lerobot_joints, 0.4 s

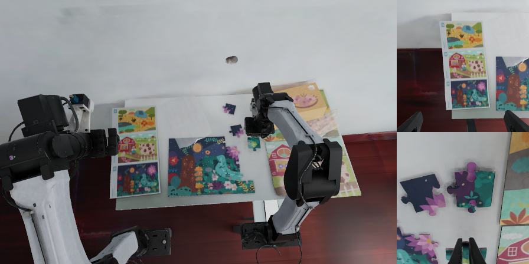R joints 2 112 83 -61 0 5, 364 -217 55, 1 1 -100, -6 -100 -1, 9. L joints 14 77 97 -84 7 12, 274 279 295, 45 -1 -89, 0 -100 1, 95. Camera 52 23 828, 40 -2 -92, -6 -100 0
{"right_j1.pos": 2.0, "right_j2.pos": 111.6, "right_j3.pos": 83.2, "right_j4.pos": -61.0, "right_j5.pos": -0.4, "right_j6.pos": 5.2, "right_grip.pos": 10, "left_j1.pos": 14.0, "left_j2.pos": 77.2, "left_j3.pos": 96.9, "left_j4.pos": -84.0, "left_j5.pos": 6.7, "left_j6.pos": 12.2, "left_grip.pos": 100}

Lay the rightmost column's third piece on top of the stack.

{"right_j1.pos": -0.5, "right_j2.pos": 127.5, "right_j3.pos": 104.6, "right_j4.pos": -68.3, "right_j5.pos": -0.2, "right_j6.pos": 1.5, "right_grip.pos": 0, "left_j1.pos": 14.0, "left_j2.pos": 77.2, "left_j3.pos": 96.9, "left_j4.pos": -84.0, "left_j5.pos": 6.7, "left_j6.pos": 12.2, "left_grip.pos": 100}
